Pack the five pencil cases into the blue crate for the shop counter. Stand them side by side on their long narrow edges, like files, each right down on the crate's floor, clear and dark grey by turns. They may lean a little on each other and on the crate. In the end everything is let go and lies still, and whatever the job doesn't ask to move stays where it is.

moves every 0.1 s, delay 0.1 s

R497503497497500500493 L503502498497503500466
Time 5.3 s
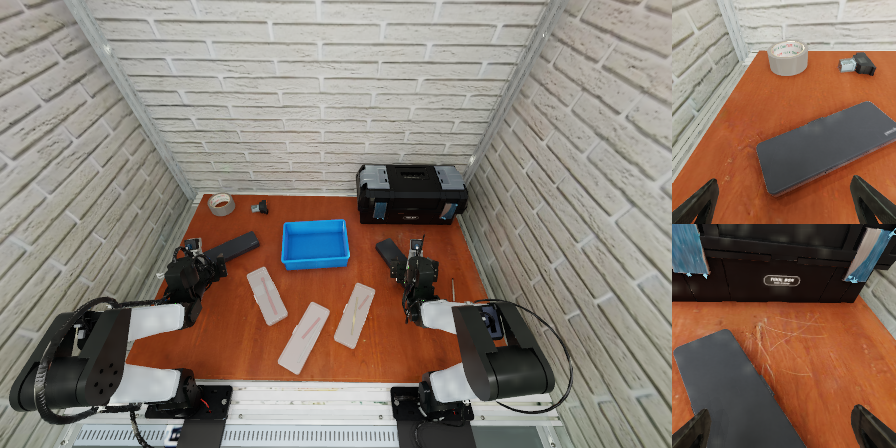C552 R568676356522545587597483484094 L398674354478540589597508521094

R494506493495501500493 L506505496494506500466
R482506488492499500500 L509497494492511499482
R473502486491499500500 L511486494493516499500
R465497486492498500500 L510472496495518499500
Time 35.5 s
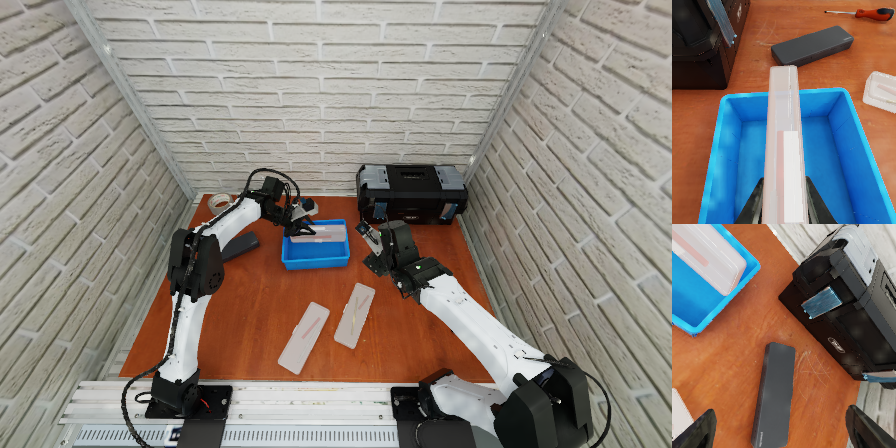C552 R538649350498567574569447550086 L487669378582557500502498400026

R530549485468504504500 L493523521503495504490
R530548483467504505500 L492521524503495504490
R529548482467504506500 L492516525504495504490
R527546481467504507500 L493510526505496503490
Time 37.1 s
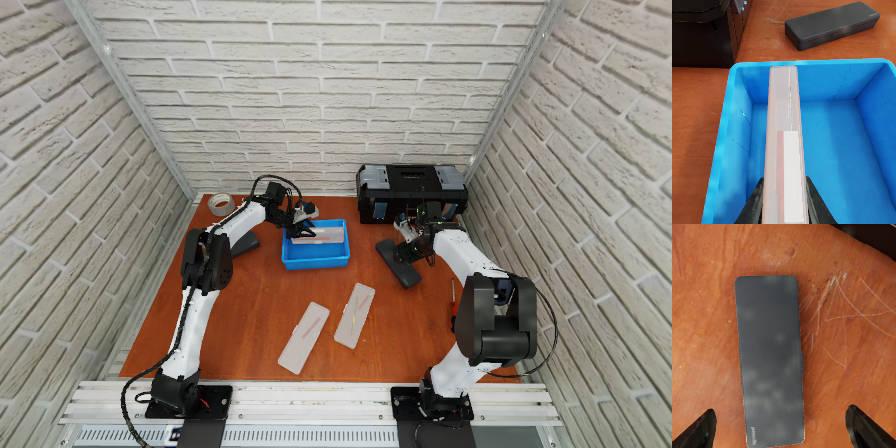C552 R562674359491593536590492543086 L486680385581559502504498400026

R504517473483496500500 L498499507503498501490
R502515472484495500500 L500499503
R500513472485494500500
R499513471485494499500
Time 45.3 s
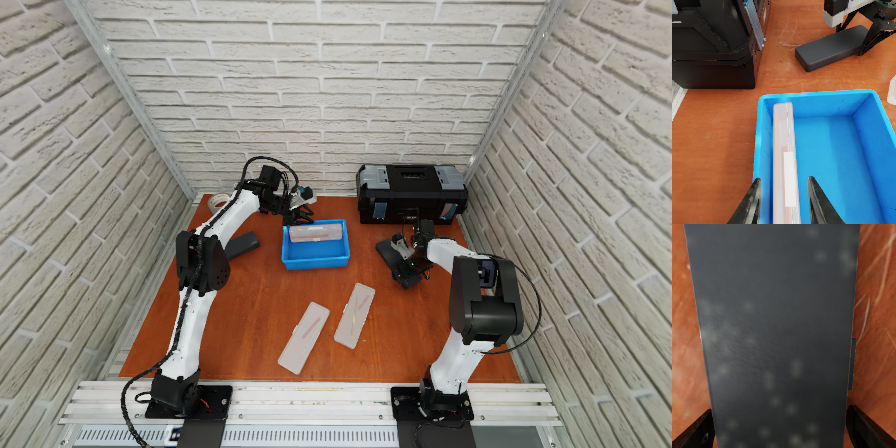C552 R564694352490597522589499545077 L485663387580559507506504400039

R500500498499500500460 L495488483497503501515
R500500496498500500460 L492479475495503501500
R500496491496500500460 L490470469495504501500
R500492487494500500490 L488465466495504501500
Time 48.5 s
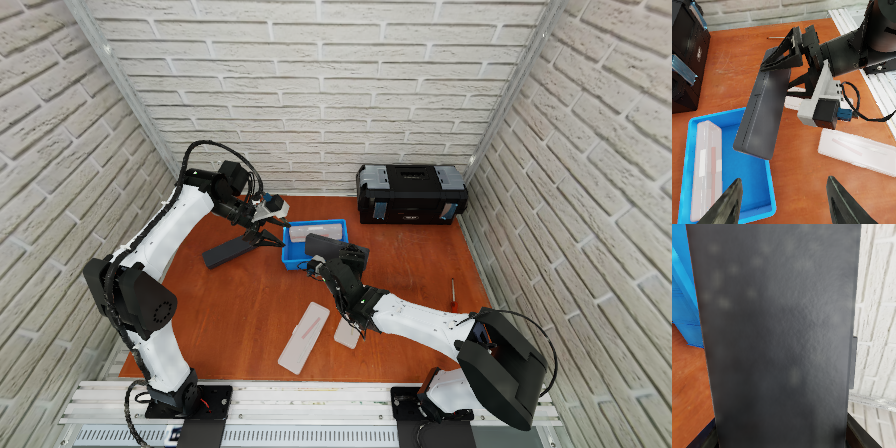C552 R512655346507536593509407535068 L473632345579560491487501401060

R469462497533490501490 L528502502498498500500
R472471496527490500490 L526504503
R477474496523492500490 L523507504499498501500
R484472498518494503490 L516508504
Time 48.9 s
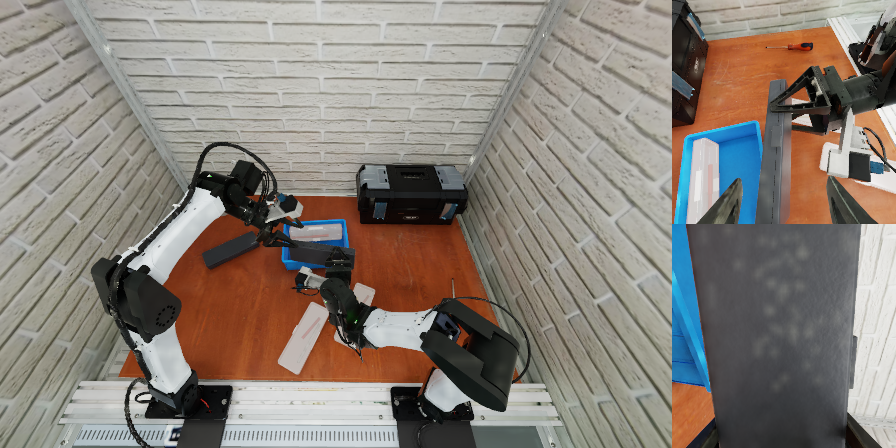C552 R503655344495515599498401515068 L482631344581558490486501401060

R486472498514495503490 L512513504499498502500
R488475498511495503490 L510517504499499503500
R489479498508496503490 L508517503499499503500
R492480498507497504490 L506514502499499503500
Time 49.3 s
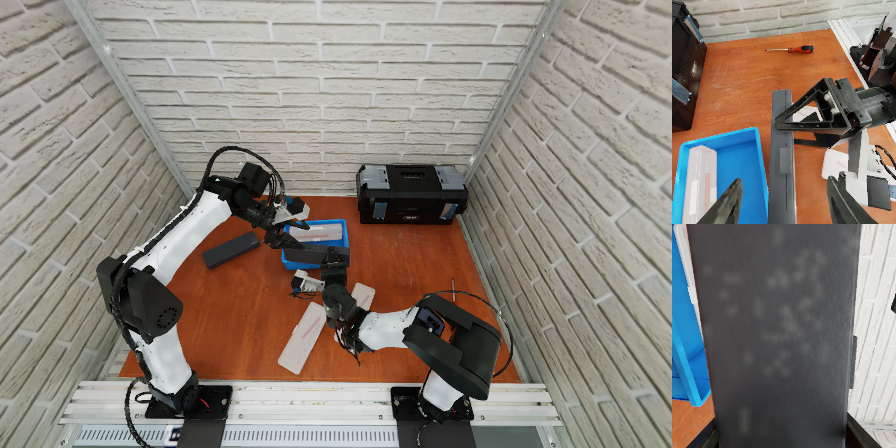C552 R500653343492506599494400506068 L485633344581558489486501401060

R494478499506498505490 L504515502499498503500
R494476499505498505490 L502515502498498504500
R494476499505498506490 L502512502499498503500
R495473499505498507490 L502509501499499503500
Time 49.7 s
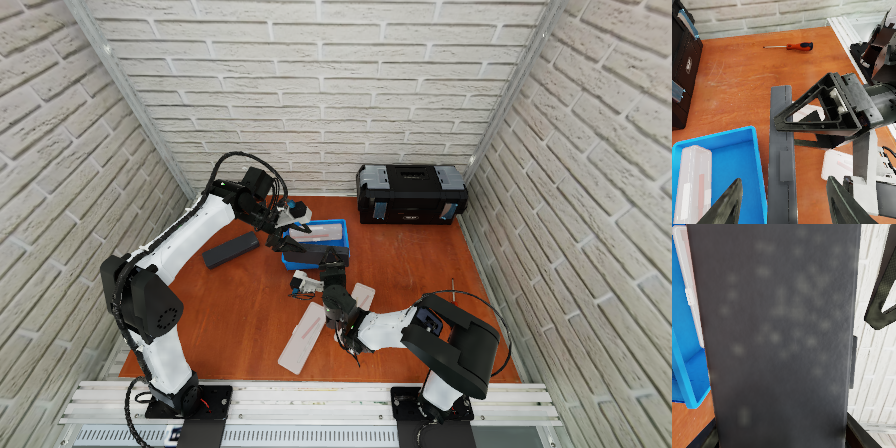C552 R499653343491505599493400504068 L486636344581558488486500401060

R495469500506498507490 L502510500499499503500
R495469500506498507490 L502508500499499503500
R495470500506498508490 L502507501499499503500
R495471500506498508490 L502505501499499503500
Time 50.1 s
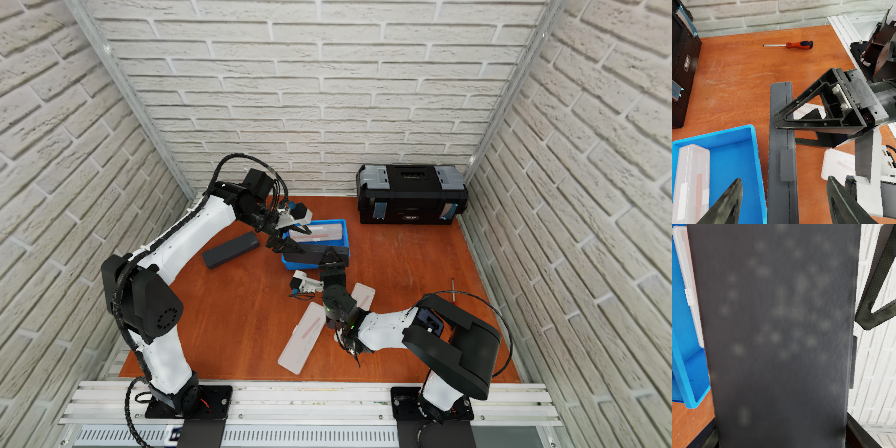C552 R499652343491505599493400504068 L486638344580558488486499401060

R495472500506498508490 L502505501499499503500
R495472500506499508490 L502504501499499503500
R495472500506499508490 L502504501
R496473500505499507490 L501503502
R497479500504499506490 L500502503
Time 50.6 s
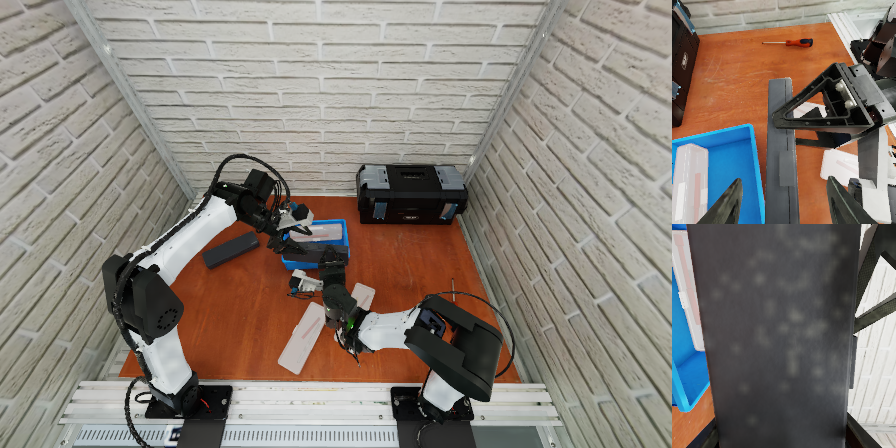C552 R498649343490503599495400502068 L486638344579560488486499401060

R498489500502499503490 L500502502
R499498500 L500502501
R499502500 L500504501
R499503500 L500504501
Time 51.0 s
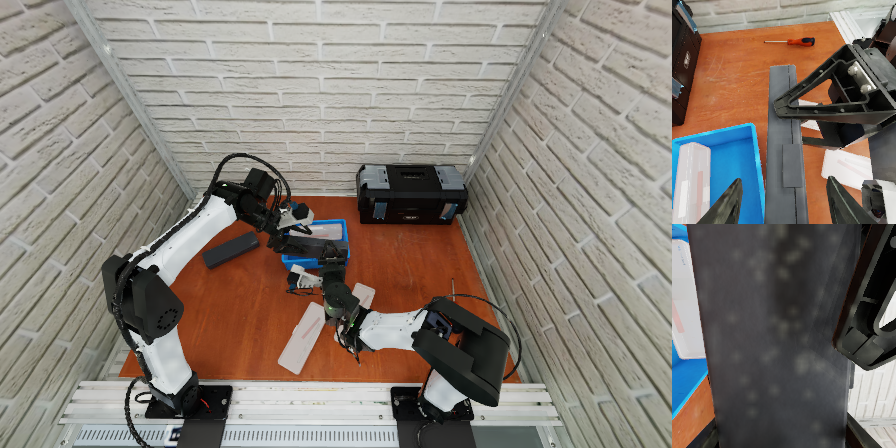C552 R498644343489499599500400499068 L486638344579560489487499401060

R500503500 L500503501
R500503500 L500504501
R500503500 L500503501
R500502500 L500502501
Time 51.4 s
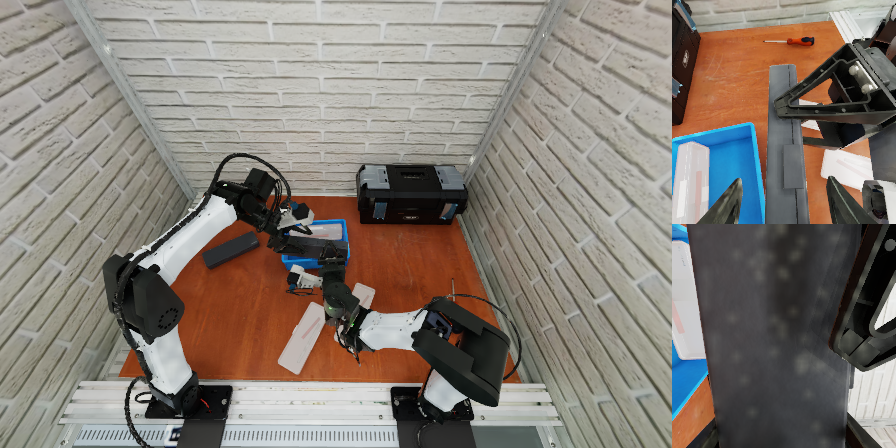C552 R498644343489499599500400499068 L486638344579560489487499401060

R500503500
R500502500
R500503500
R500502500
R500502500
hold
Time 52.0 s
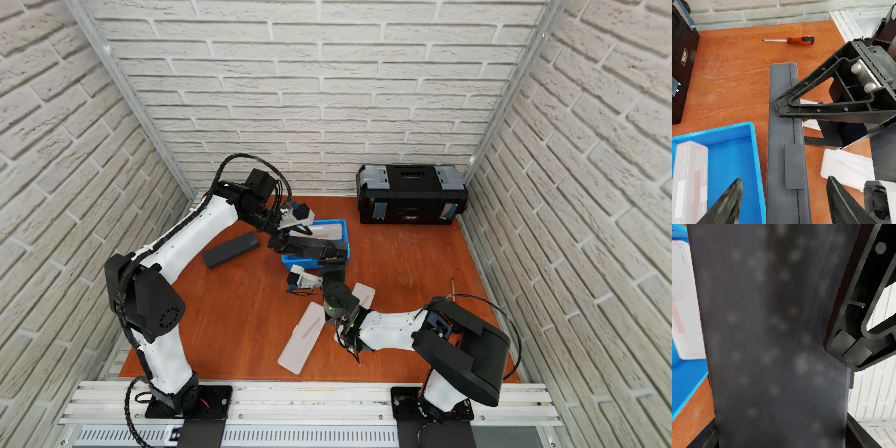C552 R498644343489499599499400499068 L486639344579560488487498401060

hold
hold
hold
L500500499501500500460
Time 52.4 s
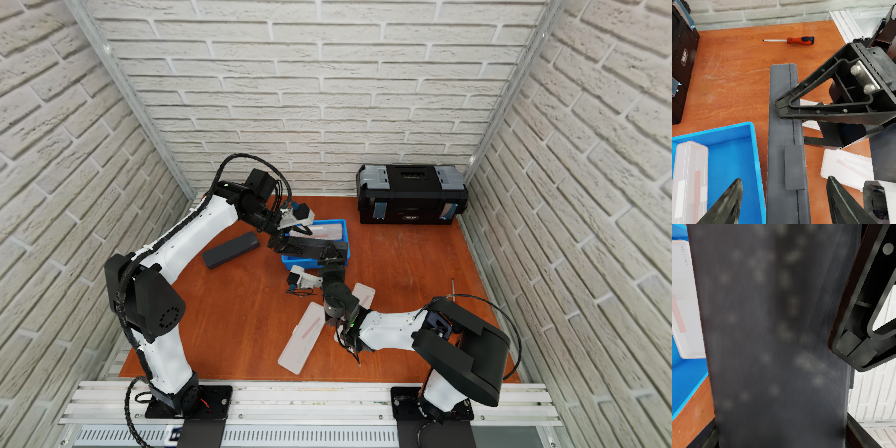C552 R498645343489500599499400500068 L486639344579560488487498401060

L500500499501500500460
L500500500500500500460
L500500501501500500474
L500500501501500500475
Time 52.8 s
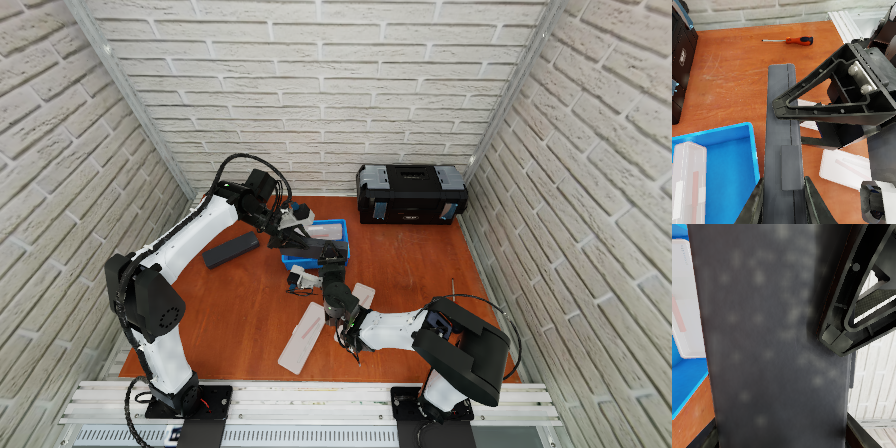C552 R498645343489500599499400500068 L486639344579560488486498401026

L500500501501500500475
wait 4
R500500500501500501520
R501500500501501501519
R501502496500501500517
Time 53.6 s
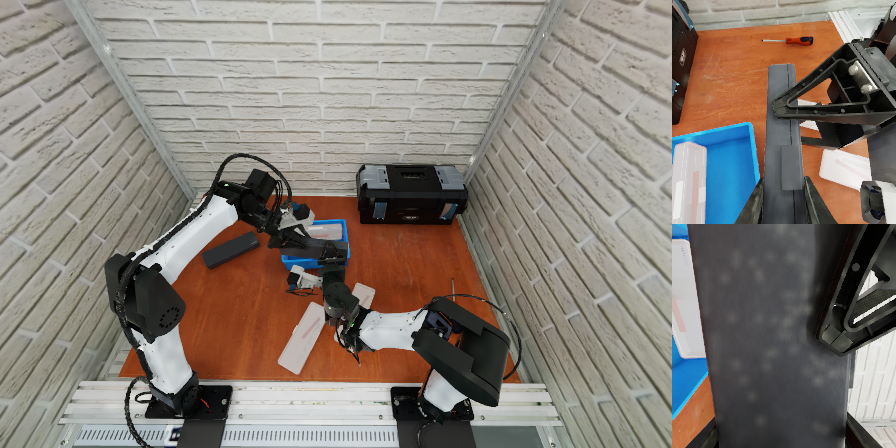C552 R498644343489499599499400499077 L486639344579560488487498401026

R503505493499502499500 L500500500
R503511485495501495500 L499500506499498500490
R505516478492501492500 L499500513499497500490
R506520471488498489500 L499502527500494499490
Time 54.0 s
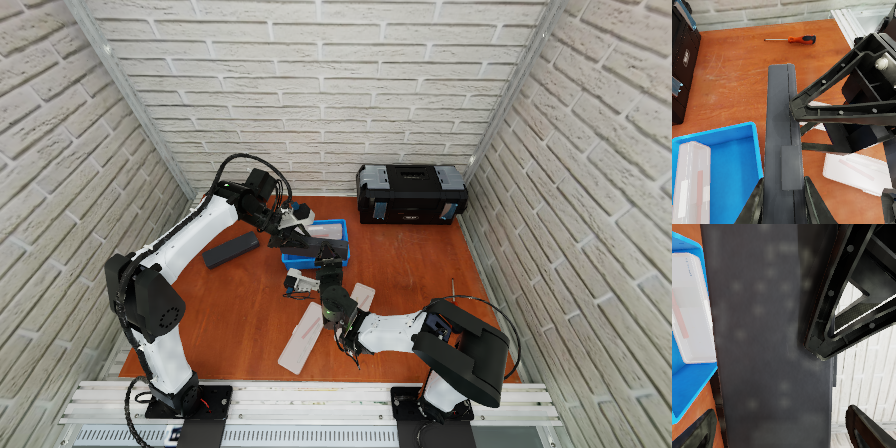C552 R495645340486500599499400500086 L486639345579561489487499401026

R507522469485496487500 L499504540501491499490
R508521474483495486500 L497509547502490499490
R508522480482495485500 L497512550502489499490
R507522485483495485500 L498511544502491499490
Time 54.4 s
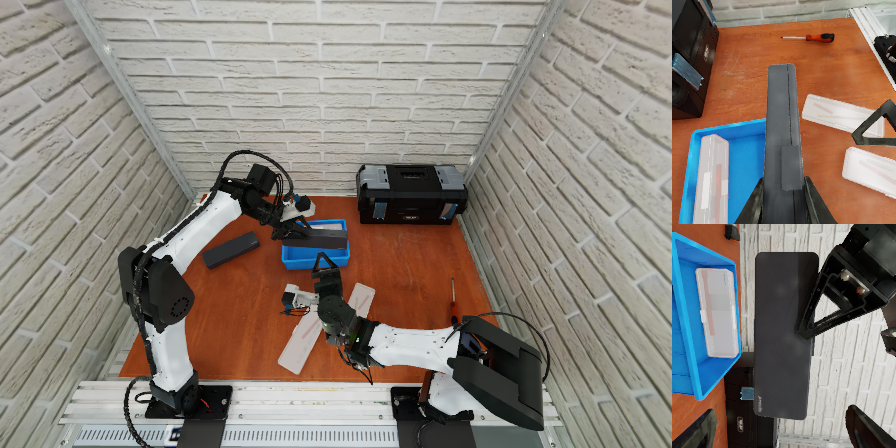C552 R494646331479512597491401510086 L486641355580560495493501400026

R503517488483494486500 L498515542502491499490
R501512488482492487500 L498518541502492499490
R502509490485493489500 L498516535502493499490
R503508489483492488500 L498520532502494499490
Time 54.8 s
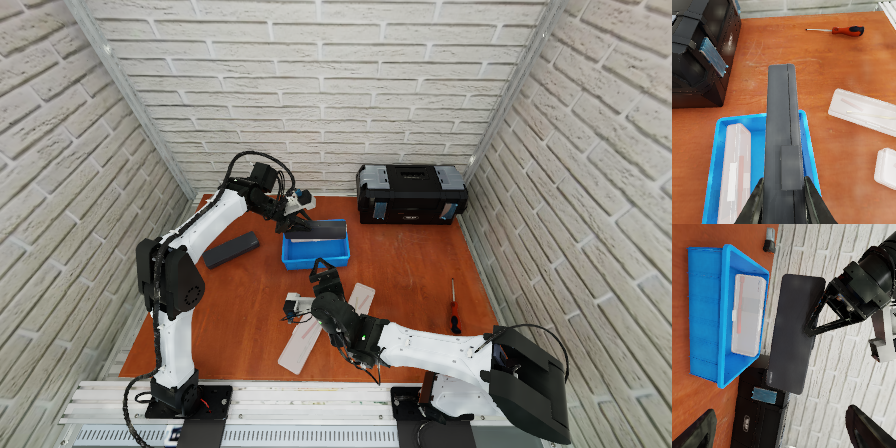C552 R494648327474528592479405523086 L486648367580560502501503400026

R503510488481492487500 L498523527502494499490
R503509486479490486500 L498525520501496499490
R504508485478490485500 L498529514500497499490
R507511484478490484500 L498531508498497500490
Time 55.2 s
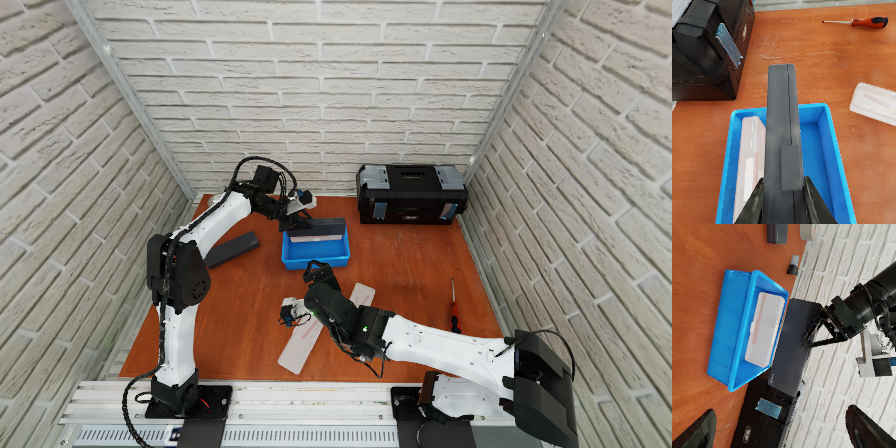C552 R491646324467544583467412534086 L486654373580560507504505400026

R507512484477489484500 L498529506498498500490
R506517484477489483500 L498525505
R506521484477489482500 L499523506
R505529483477488481500 L498523505
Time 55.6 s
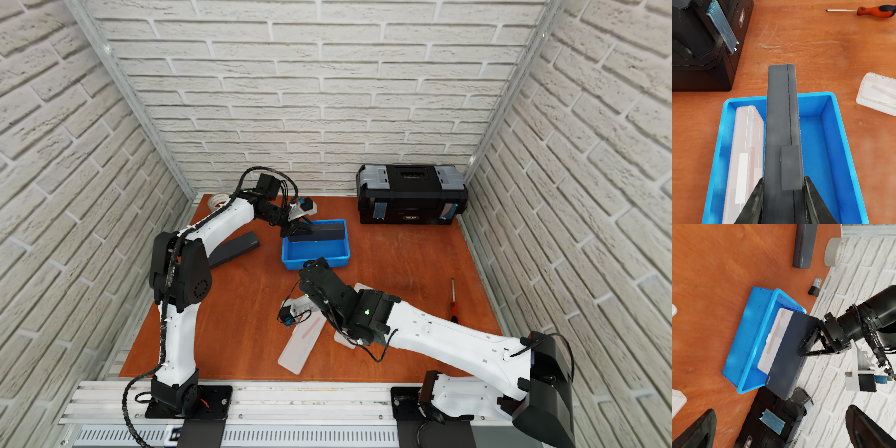C552 R489644321464561570455422544086 L485662374579560506505504400026

R505532482477487481500 L498524506
R506536482477487481500 L498525507
R506538482477487482500 L498525509
R507540481477487482500 L497525511498498500490
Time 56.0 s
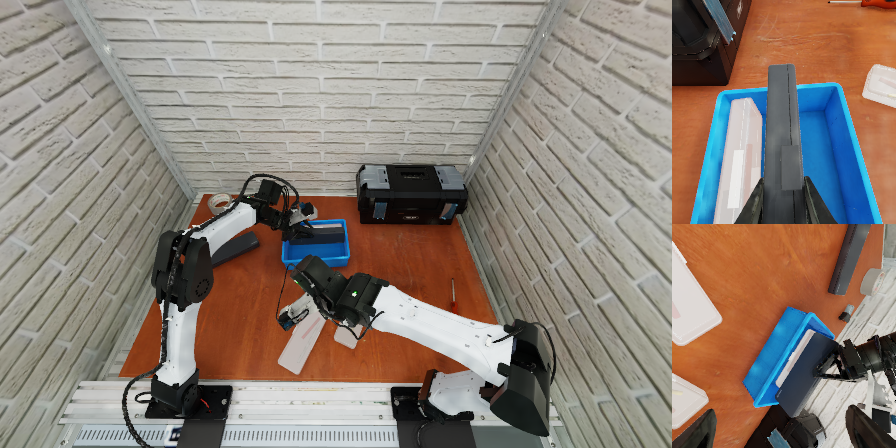C552 R487650317466578553440439551086 L486668374579560507505505400026

R508540481477487482500 L496525513
R508539481477487482500 L496523514
R508538480477487482500 L497519516
R509537480477486482500 L498511517
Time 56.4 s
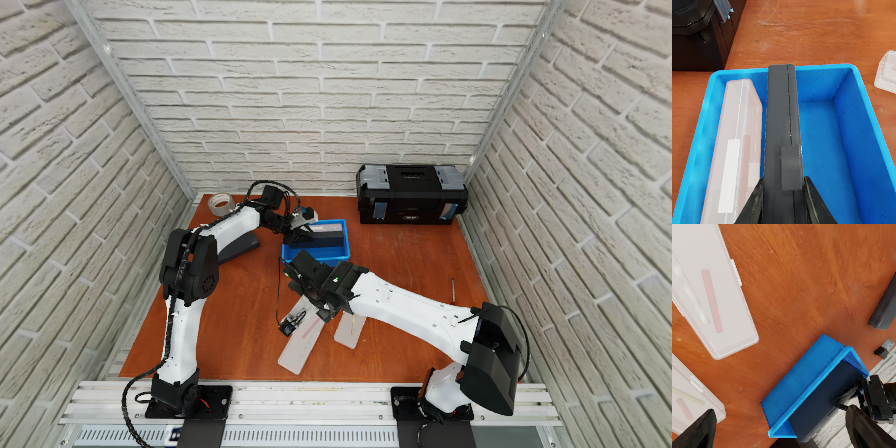C552 R486660314472590532426458553086 L485676376579561505506502400026

R510535479477487483500 L498505516
R513526482481490486500 L498501512
R513523483483492487500 L499501509
R513520485484493488500 L499501507
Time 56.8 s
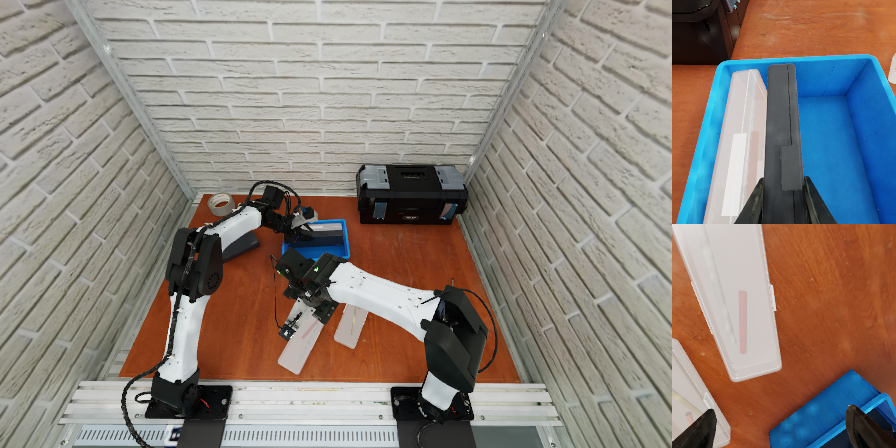C552 R485669311480597514417476550086 L485678379579561506507502400026

R512521486485493488500 L499502507
R514518488487495489500 L499502506
R515516488488496489500 L499501506
R514513489489497490500 L499501505
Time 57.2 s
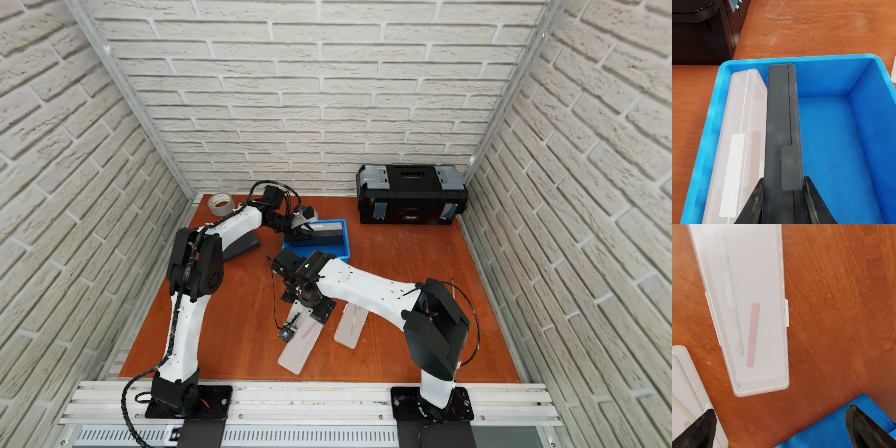C552 R484673309485599505413484546086 L485678380579561507507502400026

R512514490489497490500 L499500505
R513515490489497490500 L498501503
R514514491490498491500 L499501501
R514512492491498491500
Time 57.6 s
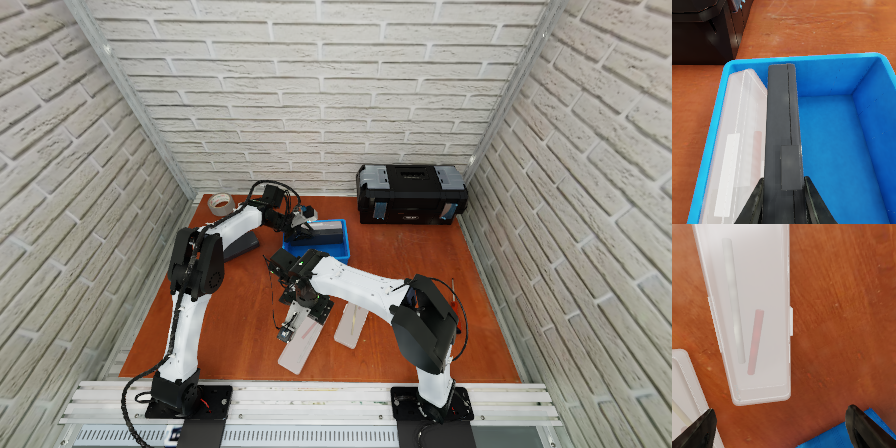C552 R483676309488599500411489544086 L484679381579561507507503400026

R514509492492499492500
R514507492493500492500
R516507492493500493500
R516506492493500493500
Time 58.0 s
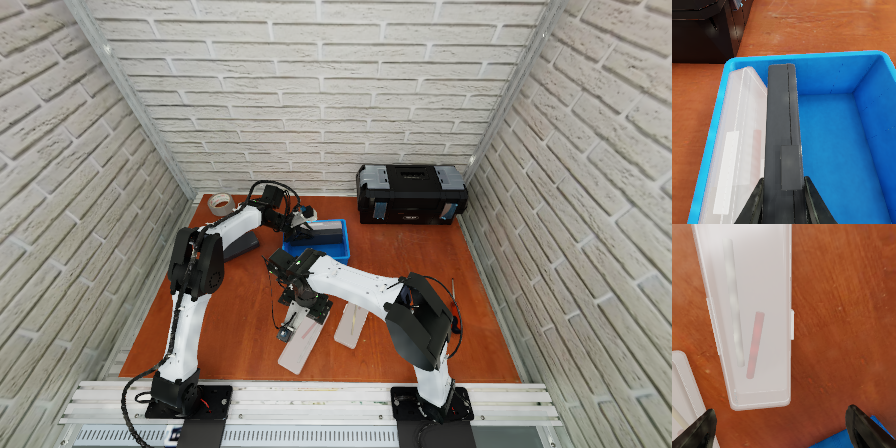C552 R482677309489599498410491543086 L484679381579561507507503400026

R516506492493500493500
R516507492493500493500
R514506492494500493500
R511504493496500495500
R507501495497500497500
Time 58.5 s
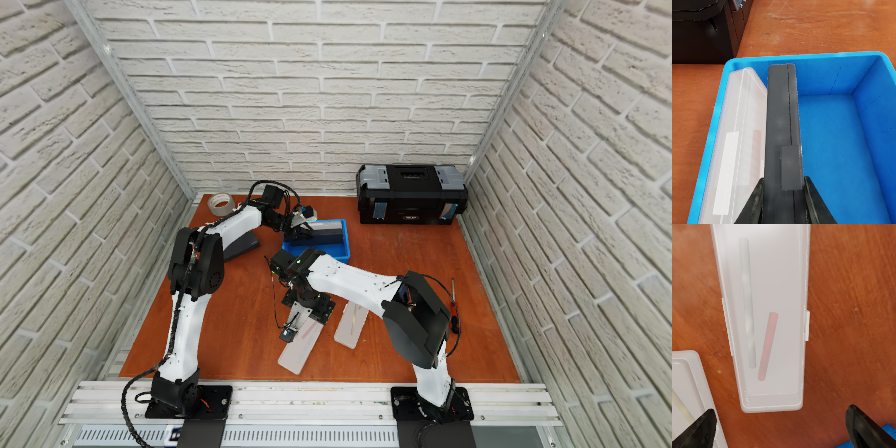C552 R485678308494600494410497543086 L484679381579561507507503400026

R503499497
hold
hold
hold
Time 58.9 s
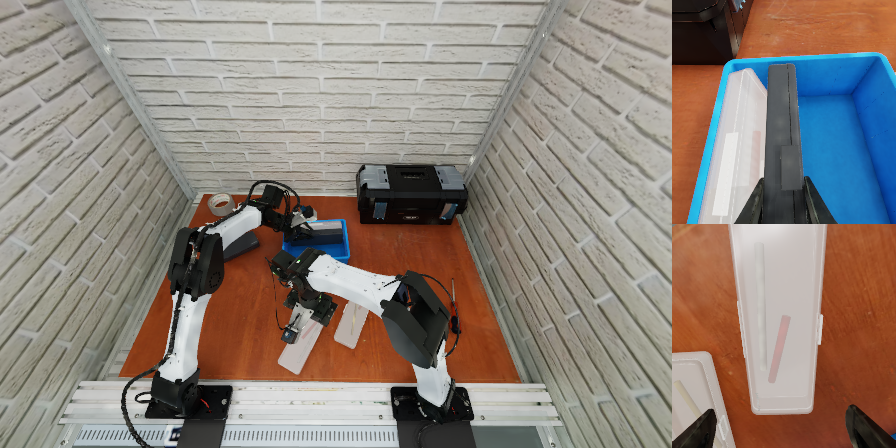C552 R486678307496600492410500543086 L484679381579561507507503400026

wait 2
R498501502 L500500500499500500514
R498503503501500501500 L500499500499500500507
R497507503 L500498499498500500505
R497512504502500502500 L498498497
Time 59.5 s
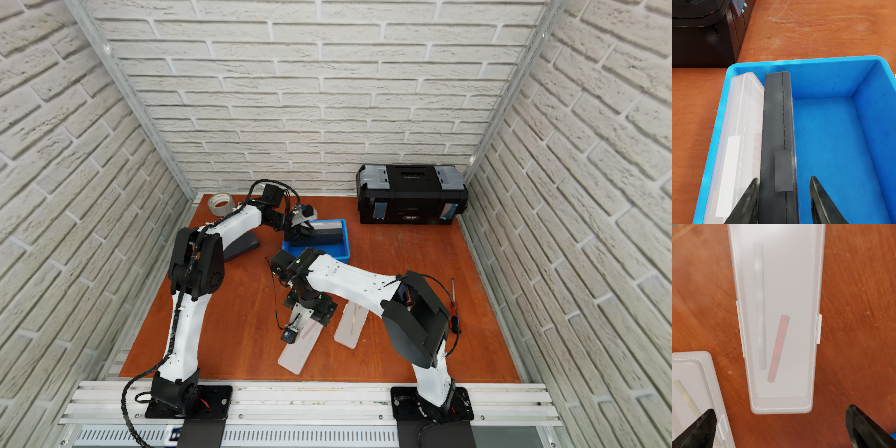C552 R486678307495600492410499543086 L485678382580560507507503400034

R497518503 L497495495496500502500
R499524502 L497491494496500502500
R501528501 L497483496497500502500
R501529501 L497480496497500502500
